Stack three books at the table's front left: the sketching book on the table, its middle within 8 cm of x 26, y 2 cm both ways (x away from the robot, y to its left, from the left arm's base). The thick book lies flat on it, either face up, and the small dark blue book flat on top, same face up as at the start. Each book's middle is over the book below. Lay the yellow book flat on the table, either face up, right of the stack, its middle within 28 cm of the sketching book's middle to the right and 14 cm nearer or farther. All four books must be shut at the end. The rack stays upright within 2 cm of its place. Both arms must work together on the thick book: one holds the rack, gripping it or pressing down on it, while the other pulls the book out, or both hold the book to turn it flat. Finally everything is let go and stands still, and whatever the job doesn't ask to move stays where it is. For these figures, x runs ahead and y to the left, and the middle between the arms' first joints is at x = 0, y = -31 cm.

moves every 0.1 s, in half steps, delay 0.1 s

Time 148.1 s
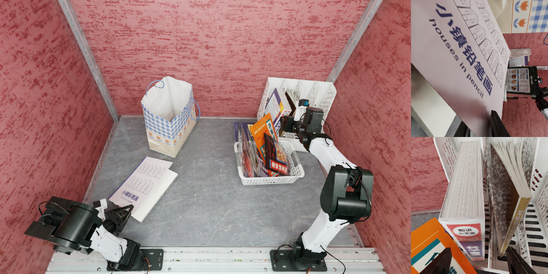C550 R601664420493546589599516500062 L432701326556529578526405517022

R490486541 L515522495493506504500
R489488535 L517524494493506504500
R489488533 L519524494492506502500
R489490535 L520524496490506502500
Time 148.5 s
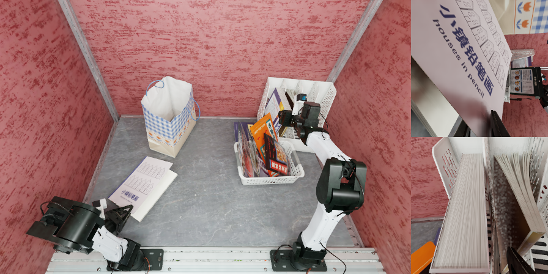C550 R601662428493543590599516501062 L431702326554531578528406518021

R488498523 L519520494490506502500
R487502517 L519520494490506500500
R489502517 L521520494492506500500
R490500520 L521520494492508500500
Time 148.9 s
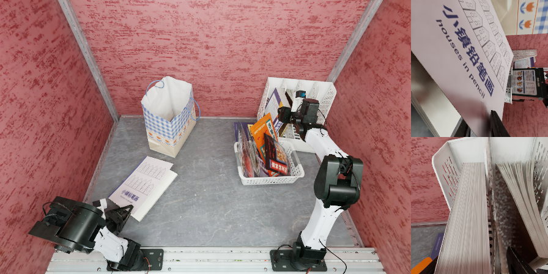C550 R601661432492542590599516501062 L431702326554533578529406519021

R490502520 L521520494492508500500
R490504519 L521520494491506498500
R489502517 L521520494489506498500
R490502510 L521520494491506498500
